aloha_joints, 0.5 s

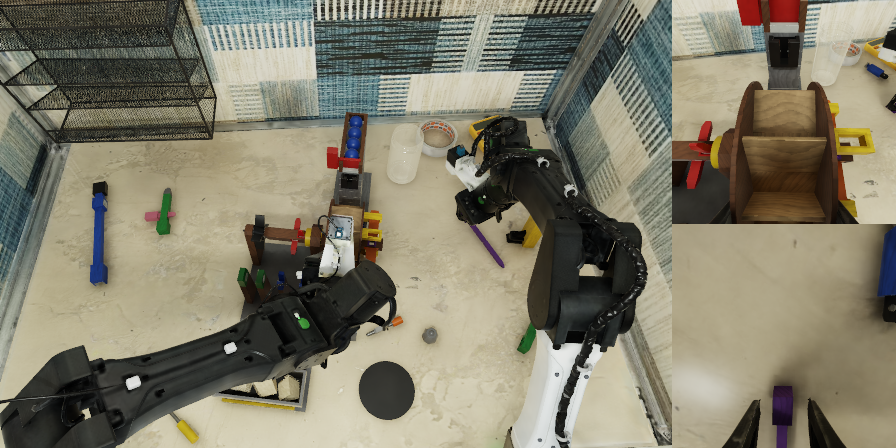R joints -6 127 97 -46 -9 -30, 482 -330 26, 26 12 -96, 43 -90 0, 34. L joints -61 109 78 -16 -41 -35, 334 -64 145, 81 -13 -57, -17 -99 0, 58. Camera 19 -46 827, 49 -2 -87, -5 -100 -1
[-1.066, 1.900, 1.361, -0.281, -0.716, -0.602, 0.62, -0.103, 2.211, 1.701, -0.795, -0.158, -0.532, 0.36]

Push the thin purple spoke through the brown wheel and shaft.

[-1.068, 1.893, 1.364, -0.293, -0.727, -0.607, 0.18, -0.102, 2.213, 1.670, -0.767, -0.160, -0.520, 0.37]
